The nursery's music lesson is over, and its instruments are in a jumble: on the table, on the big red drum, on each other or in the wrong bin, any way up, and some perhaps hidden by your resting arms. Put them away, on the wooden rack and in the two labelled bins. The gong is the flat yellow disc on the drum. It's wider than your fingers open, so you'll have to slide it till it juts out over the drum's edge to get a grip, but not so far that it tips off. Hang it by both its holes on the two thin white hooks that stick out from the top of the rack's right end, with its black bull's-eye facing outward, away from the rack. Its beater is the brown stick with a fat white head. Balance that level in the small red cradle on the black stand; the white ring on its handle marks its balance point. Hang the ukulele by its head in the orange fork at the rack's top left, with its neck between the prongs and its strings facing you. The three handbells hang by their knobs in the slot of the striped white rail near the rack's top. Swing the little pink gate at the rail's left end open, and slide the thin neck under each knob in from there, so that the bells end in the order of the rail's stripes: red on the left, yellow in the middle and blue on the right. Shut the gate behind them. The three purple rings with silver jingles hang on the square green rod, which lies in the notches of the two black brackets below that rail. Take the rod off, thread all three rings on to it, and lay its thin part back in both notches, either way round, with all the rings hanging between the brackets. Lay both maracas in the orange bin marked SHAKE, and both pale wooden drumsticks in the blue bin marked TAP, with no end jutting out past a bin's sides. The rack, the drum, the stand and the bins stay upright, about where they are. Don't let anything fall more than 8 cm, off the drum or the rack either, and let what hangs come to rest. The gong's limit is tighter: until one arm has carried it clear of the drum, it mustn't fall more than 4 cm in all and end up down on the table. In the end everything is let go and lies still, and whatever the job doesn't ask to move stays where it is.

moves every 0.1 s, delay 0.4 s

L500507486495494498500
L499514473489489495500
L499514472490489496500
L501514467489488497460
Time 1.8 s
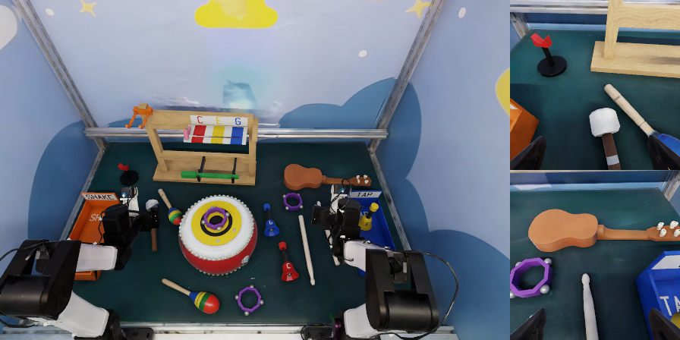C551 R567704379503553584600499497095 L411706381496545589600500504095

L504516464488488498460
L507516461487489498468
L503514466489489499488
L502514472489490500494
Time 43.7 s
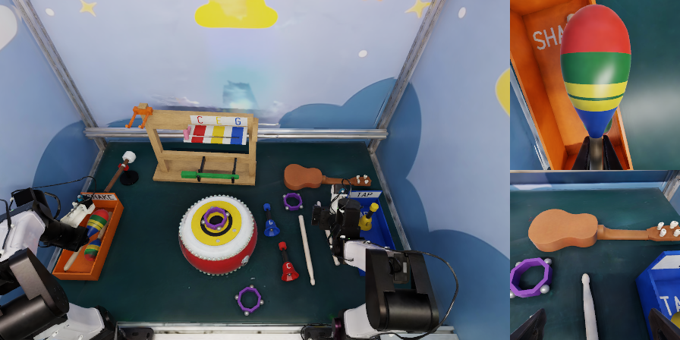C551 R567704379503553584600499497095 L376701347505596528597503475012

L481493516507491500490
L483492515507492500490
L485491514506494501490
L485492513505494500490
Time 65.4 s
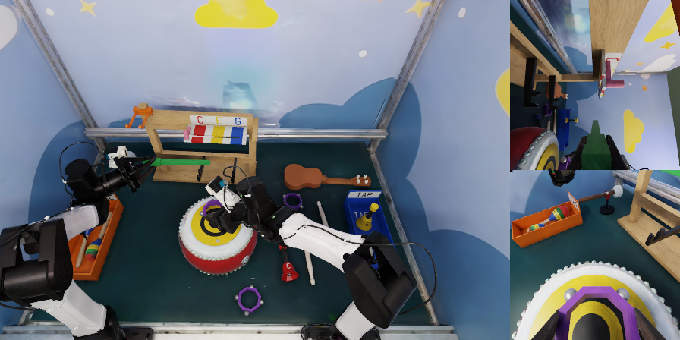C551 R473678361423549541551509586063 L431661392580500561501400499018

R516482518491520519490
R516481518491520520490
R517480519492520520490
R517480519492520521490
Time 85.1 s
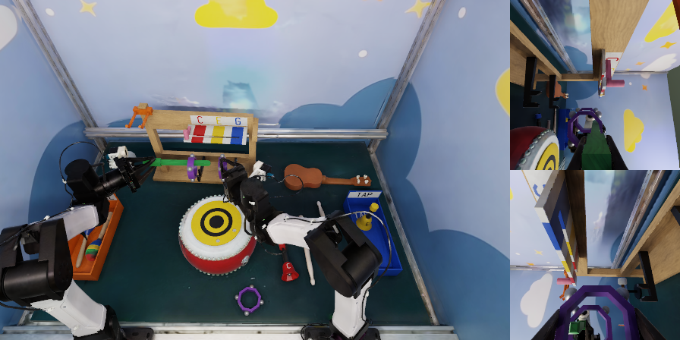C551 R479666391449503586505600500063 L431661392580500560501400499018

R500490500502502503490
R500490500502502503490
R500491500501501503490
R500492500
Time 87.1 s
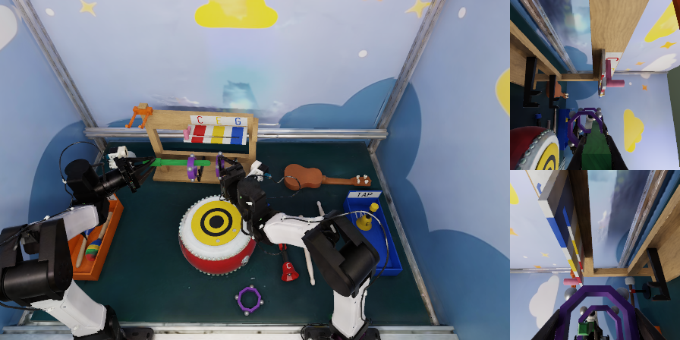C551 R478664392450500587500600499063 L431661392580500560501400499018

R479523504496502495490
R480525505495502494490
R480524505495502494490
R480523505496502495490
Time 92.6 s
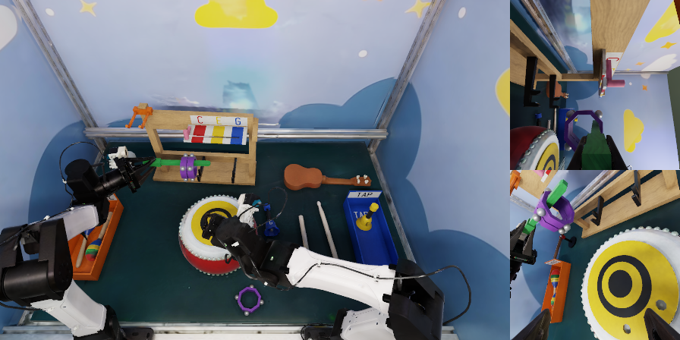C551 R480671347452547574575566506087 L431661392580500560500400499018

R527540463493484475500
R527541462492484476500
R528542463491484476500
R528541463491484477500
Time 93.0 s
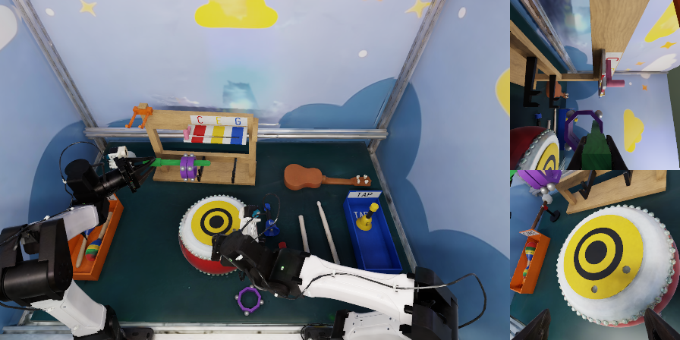C551 R487678335456561565588545517087 L431661392580500560501400499018

R528540464491484477500
R528540465491484478500
R524530474493489483500
R522529477493490485500
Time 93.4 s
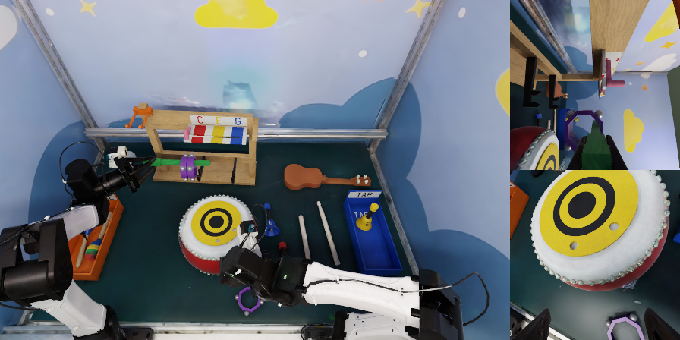C551 R492688325461574554592527530087 L431661392580500560501400499018

R520528479493490486500
R519529479493490485500
R517524484494493488500
R516522486495494489500
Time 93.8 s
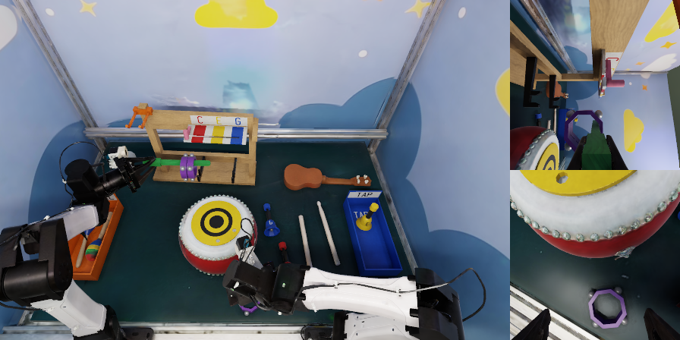C551 R497695316467584543590514542087 L431661392580500560501400499018

R515521488495495490500
R515522488496495490500
R515522488496495490500
R515520489496496491500
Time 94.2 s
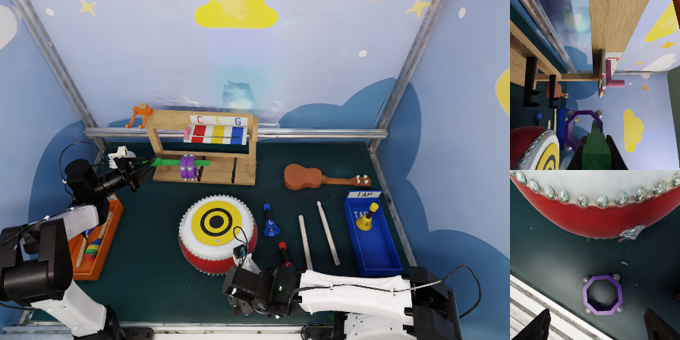C551 R499700311471589536587508549087 L431661392580500560501400499018

R513519491496497491500
R512519492496497491500
R511518493497498492500
R511514494498499494500
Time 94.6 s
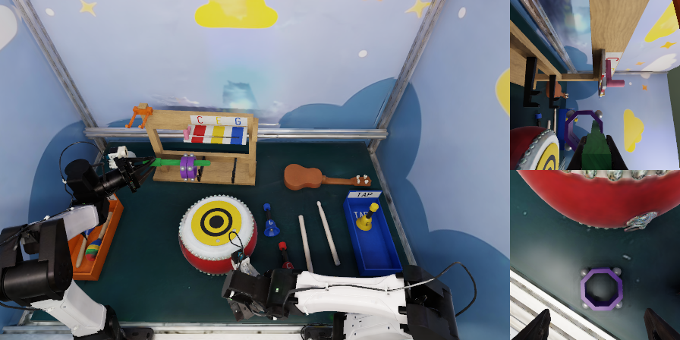C551 R499703309474591533584504554087 L431661392580500560501400499018

R510510495498499495500
R510509496498500496500
R510509496498500496500
R510509496498501496500
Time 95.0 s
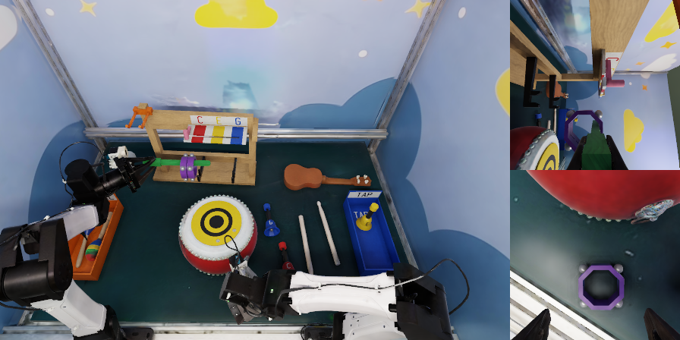C551 R500706308478593530583502556087 L431661392580500560501400499018

R510508496498501496500
R510508497499501496500
R509506497499501497500
R506504498
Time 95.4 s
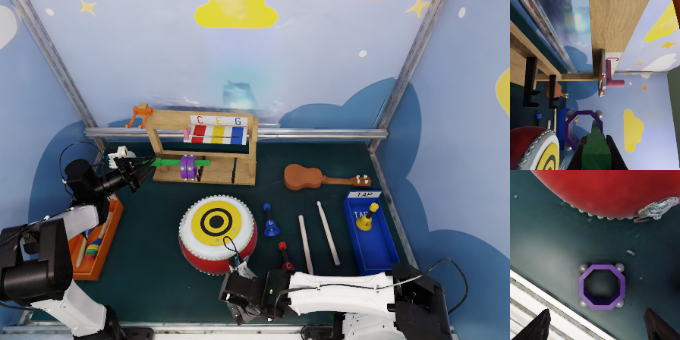C551 R500707308478593530582501557087 L431661392580500560501400499018

R503501499
hold
hold
hold
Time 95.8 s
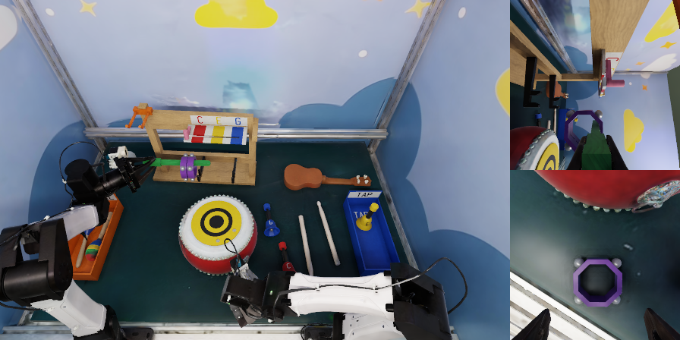C551 R502708307481594529582499557087 L431661392580500560501400499018

R494506504500500502500
R489513507501500504500
R488520509501500504500
R488521510501499503500
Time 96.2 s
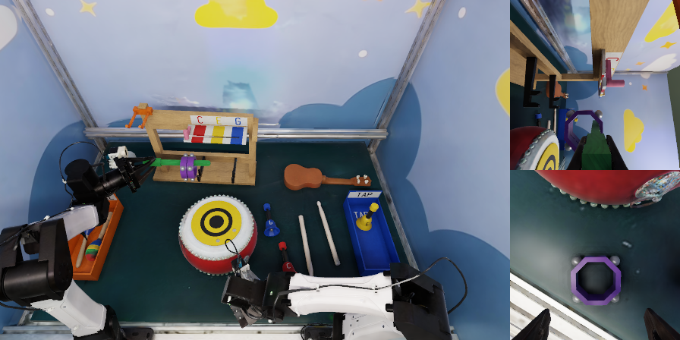C551 R503709307482594529583499556087 L431661392580500560501400499018

R488515510501499504500
R487511509501499504500
R489509507501499503500
R491509507
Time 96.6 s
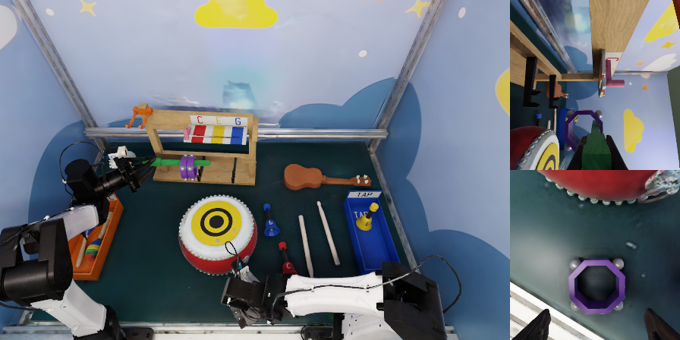C551 R502713307482594529583499556087 L431661392580500560501400499018

R494506506
R496506505
R496506505501499501500
R497509505
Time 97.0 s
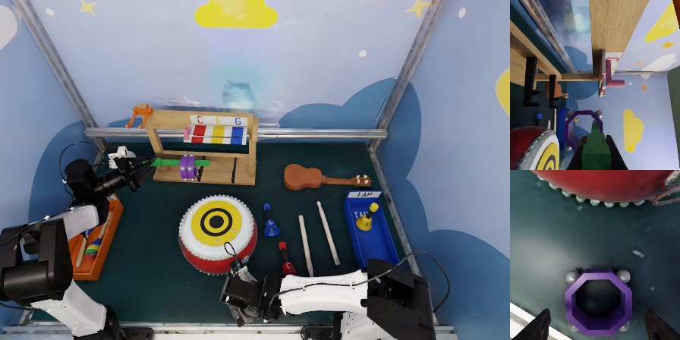C551 R501718309481594529583500555087 L431661392580500560501400499018

R498508505500499499500
R498505505
R496502504
R495500504
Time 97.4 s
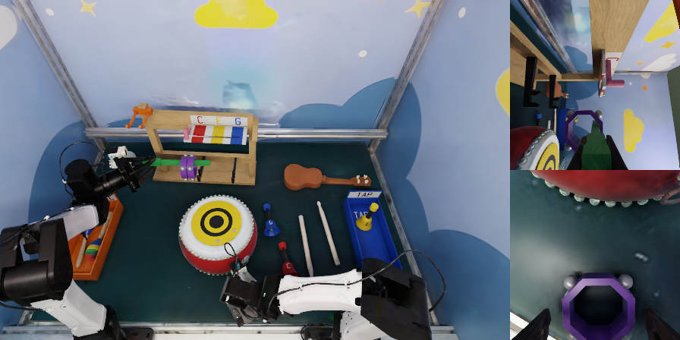C551 R500720309481594529583500555087 L431661392580500560501400499018

R495500503
R495500503
R495499503
R496499503
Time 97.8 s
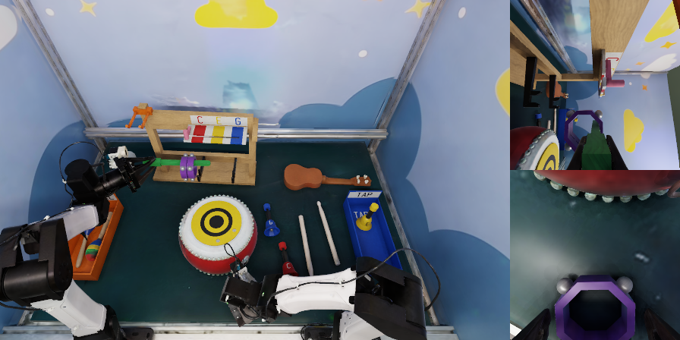C551 R501722310483594528583499555087 L431661392580500560501400499018

R497498502
R497498501
R498498500
R498498500
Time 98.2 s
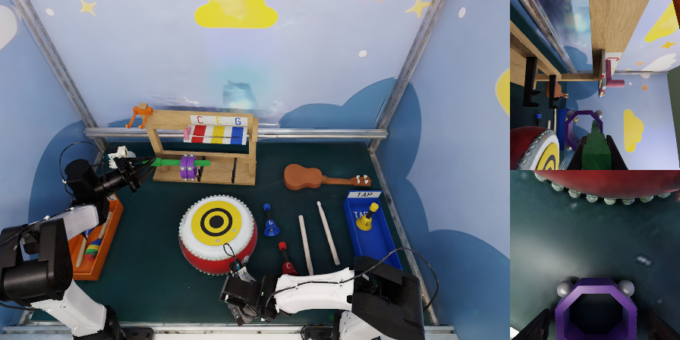C551 R501722310483594528583499556087 L431661392580500560501400499018

R498498500
R498498500
hold
hold
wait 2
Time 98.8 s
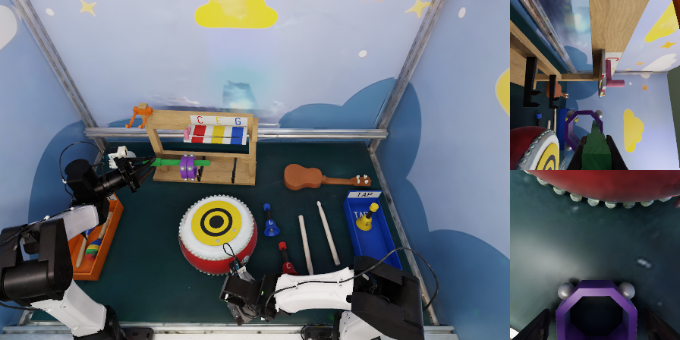C551 R500722310482594528583499556087 L431661392580500560501400499018

R501500500500500500460
R501500500500500500460
R501500500500500500460
R501500500500500500460
R501500500500500500460
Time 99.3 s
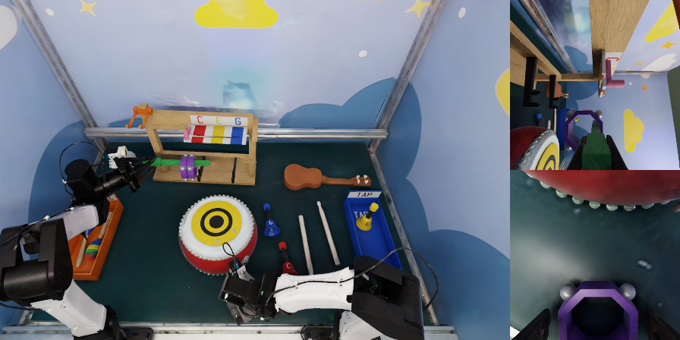C551 R500722311482594529583499556087 L431661392580500560501400499018

R501500500500500500460
R504490499500500498490
R507479497499500496490
R504469498498502500490
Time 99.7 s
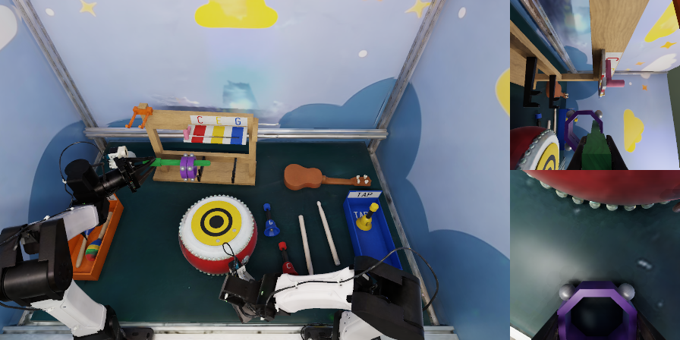C551 R500722311482594529583499556063 L431661392580500560501400499018

R499463499498503504490
R500466502496508510490
R500470505494512514490
R502471510492516518490
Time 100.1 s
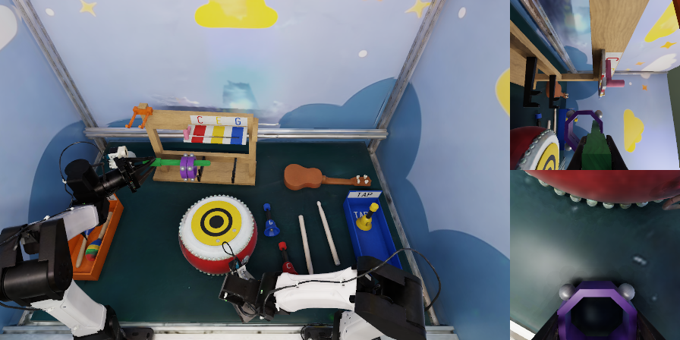C551 R500719310483595528583498556063 L431661392580500560501400499018

R500470511492517520490
R499469513493517521490
R499470513493516521490
R497469516494516522490
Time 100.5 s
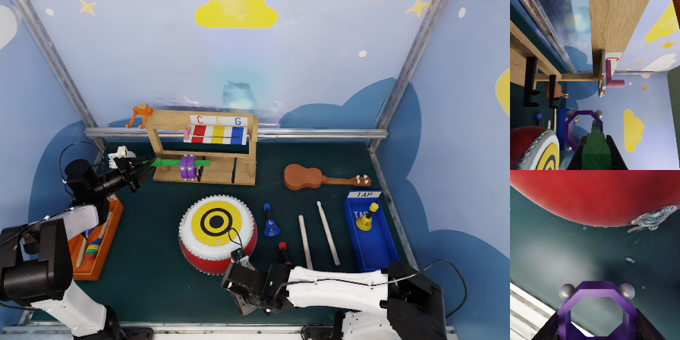C551 R499708312474593527586509550063 L431661392580500560501400499018

R495467519495516523490
R492465522496515524490
R490463525497515525490
R487461530497515527490
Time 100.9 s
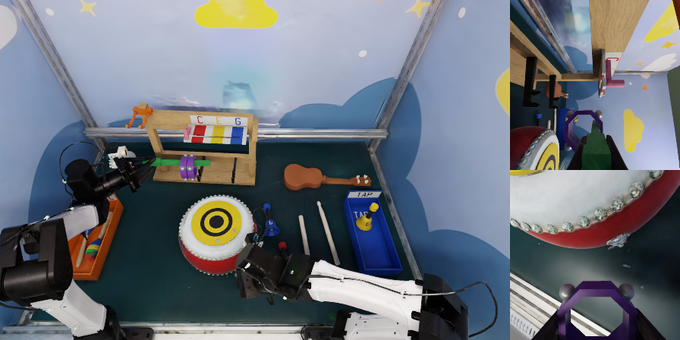C551 R500698317461587528590530533063 L431661392580500560501400499018

R483458534498514528490
R480455540499513530490
R477452544501512531490
R476455545501510530490
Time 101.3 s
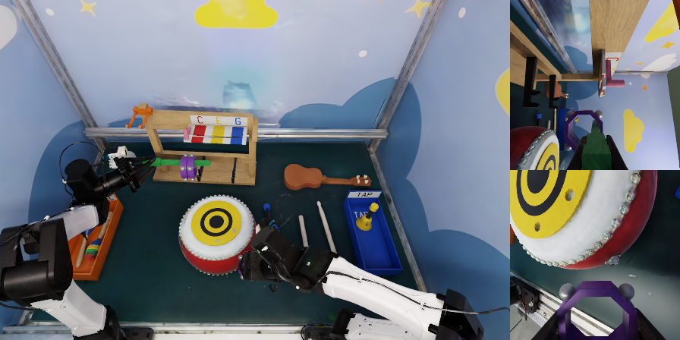C551 R501691323451581532587546517063 L431661392580500560501400499018

R476458545501508529490
R478461538502505525490
R478461539503503525490
R477460540504502525490
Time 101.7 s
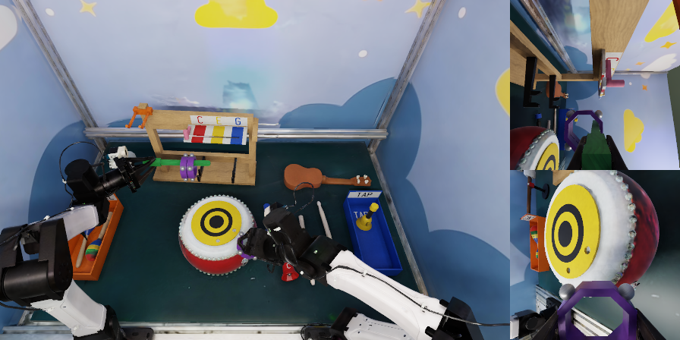C551 R499682335440570539576565500063 L431661392580500560501400499018

R478461541504502525490
R478462541505501525490
R478460542506499526490
R479460542507498525490
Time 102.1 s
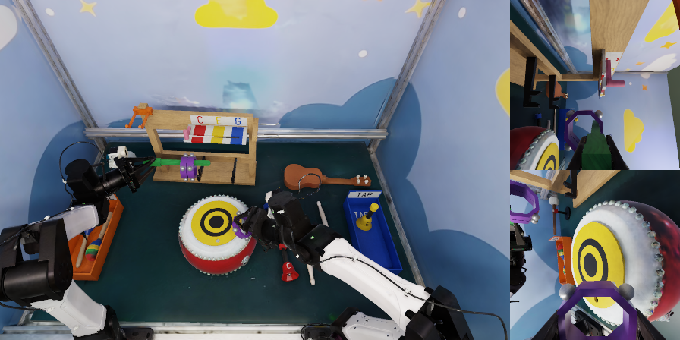C551 R495676348430556544559580490063 L431661392580500560501400499018

R479459543508497525490
R479459542509495526490
R481460538510494524490
R481463536511492523490
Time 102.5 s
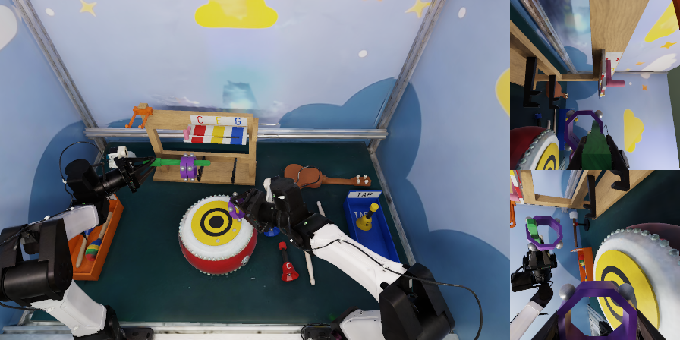C551 R491672361423544547543589486063 L431661392580500560501400499018

R482465532511491522490
R483466529512491520490
R484471523511491518490
R486474517511491515490
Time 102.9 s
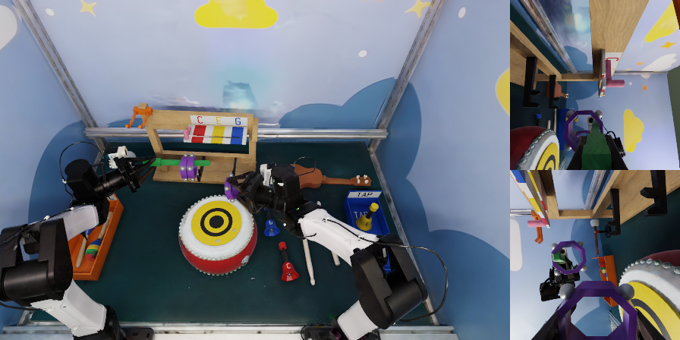C551 R487668375416528547525596487063 L431661392580500560501400499018

R487477512511491513490
R490480509510492511490
R493482506509494508490
R495485504508496506490
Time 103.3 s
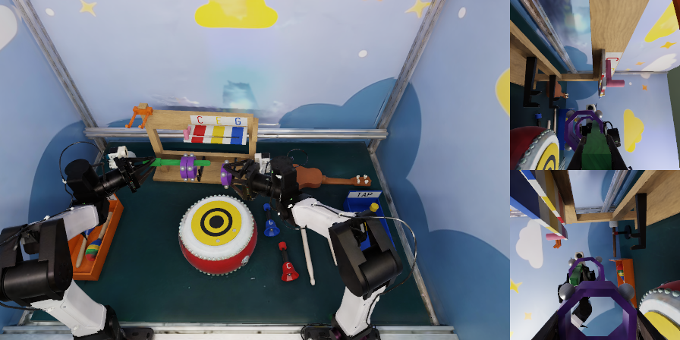C551 R483666384411515543512599491063 L431661392580500560501400499018

R496488504507497505490
R496492506506497504490
R496496507505497504490
R497496506504498503490
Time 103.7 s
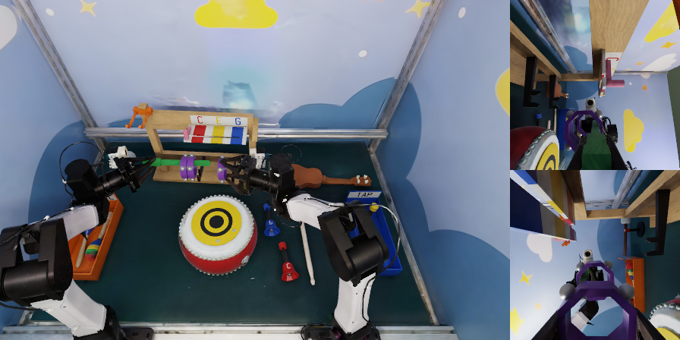C551 R479664388408505538504600495063 L431661392580500560501400499018

R498494504504498503490
R499491502505499503490
R499490502505499503490
R499491502505499503490
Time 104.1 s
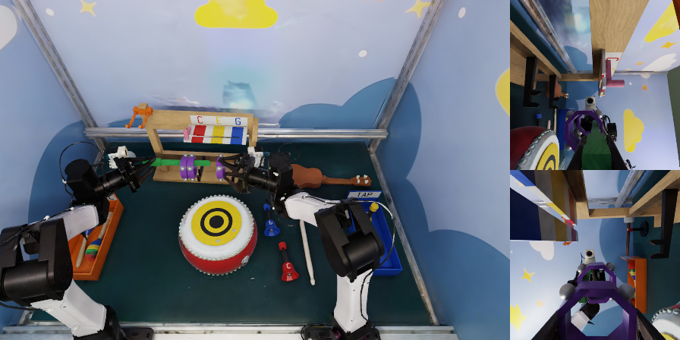C551 R478665389407503536502600496063 L431661392580500560501400499018

R499492502505499503490
R499492502504499502490
R500495501503499502490
R500496501
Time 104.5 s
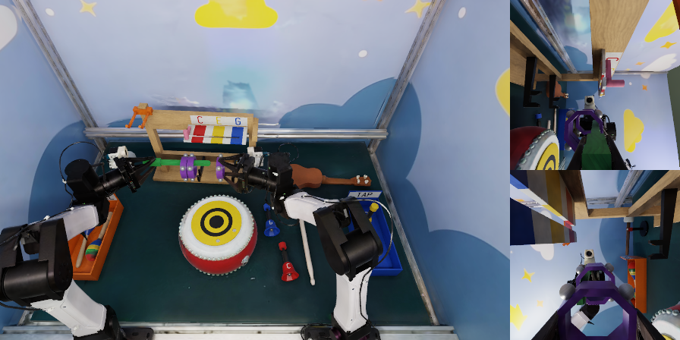C551 R478665389407503535502600496063 L431661392580500560501400499018

hold
hold
hold
hold
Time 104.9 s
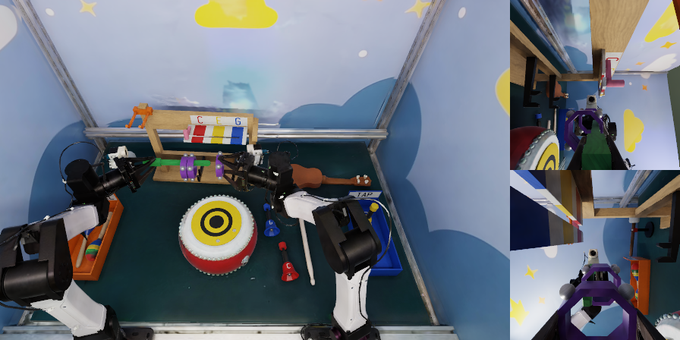C551 R478663390406499535499600500063 L431661392580500560501400499018

R493501500
R485500500500501500490
R480501500
R477502499
R476504499498502499490
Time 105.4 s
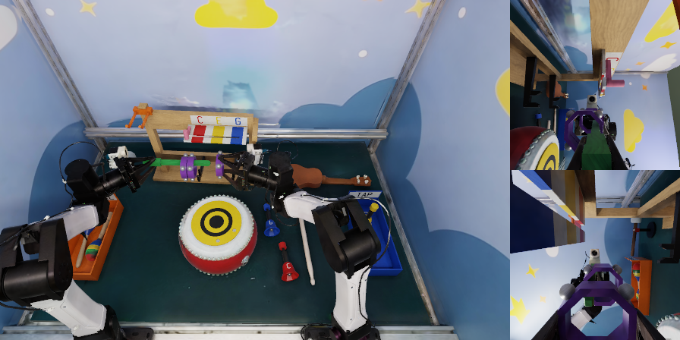C551 R478663390406499534499600501063 L431661392580500560501400499018

R478504502498503499490
R479505503497504498490
R479507503497504498490
R479508502497503498490
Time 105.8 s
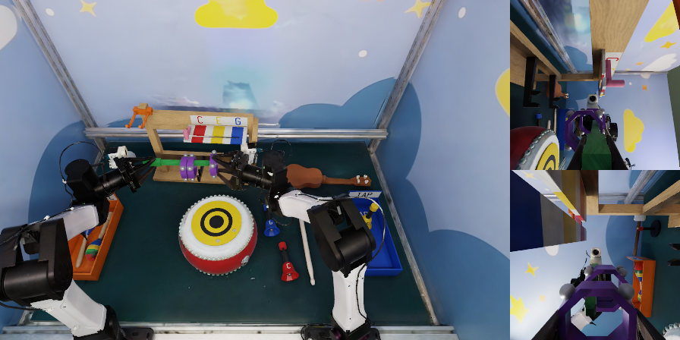C551 R473662390406498533498600502063 L431661392580500560501400499018

R481509502497503498490
R485509503497503497490
R488509502497503498490
R489508502498503498490
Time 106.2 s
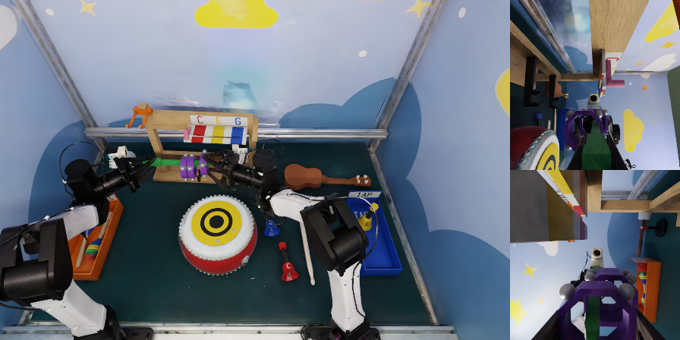C551 R465661390406497533498600503063 L431661392580500560501400499018

R489508502498503498490
R491508501498502498490
R491508500498502498490
R490509499498501498490
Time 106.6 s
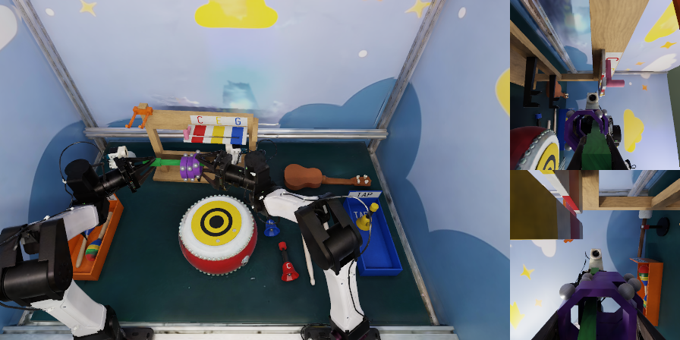C551 R461662390406498533498600502063 L431661392580500560501400499018

R488509499498501498490
R490509499498501498490
R493508499498501498490
R496507499498501498490
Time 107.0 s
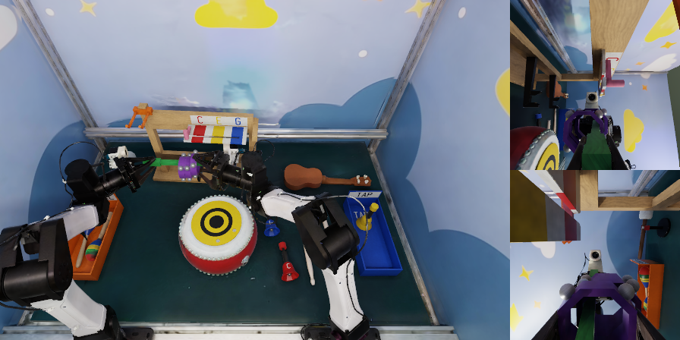C551 R459662390406497534498600502063 L431661392580500560501400499018

R497507500498501498490
R496507500498501498490
R496506500498501498490
R497506500498501498490
